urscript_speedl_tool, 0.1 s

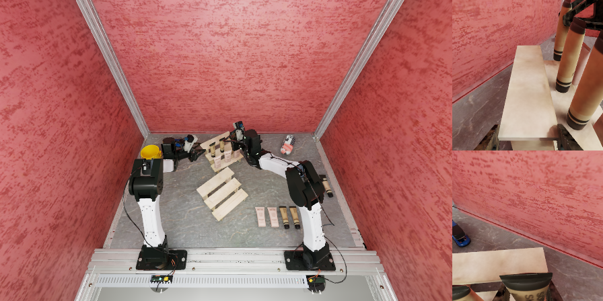R 46 714 681, -47 28 83, 87 1 49, 32. L -128 776 645, 82 20 54, 55 1 -83, 51. Camera 894, 1 78 63, 100 -1 0

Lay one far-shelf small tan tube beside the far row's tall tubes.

speedl(in_tool([-0.009, 0.000, 0.007, 0.01, 0.08, 0.02]), a=5) # right
rq_move(196) # right
speedl(in_tool([0.000, 0.000, 0.000, 0.00, 0.00, 0.00]), a=5) # left
rq_move(138) # left
